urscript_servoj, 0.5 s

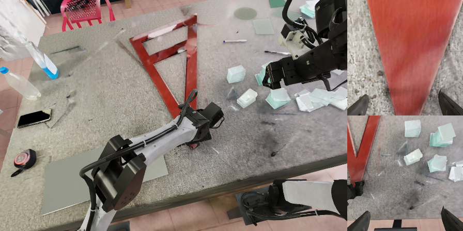R joints -13 78 99 -84 -5 -10, 277 -346 307, 46 -1 -89, -2 -100 0, 92. L joints -59 134 107 -55 -18 -58, 299 -85 24, 35 5 -94, 2 -100 -4, 91. Camera -9 -13 700, 53 -4 -85, -21 -97 -9
servoj([-0.2253, 1.3588, 1.7236, -1.4698, -0.0841, -0.1823]) # right
rq_move(0) # right
servoj([-1.0220, 2.3397, 1.8756, -0.9624, -0.3174, -1.0114]) # left
rq_move(3) # left

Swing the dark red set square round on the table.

servoj([-0.1635, 1.3775, 1.6711, -1.3852, -0.0503, -0.1119]) # right
servoj([-0.8603, 2.1192, 1.7200, -0.9343, -0.1797, -0.5619]) # left
rq_move(0) # left
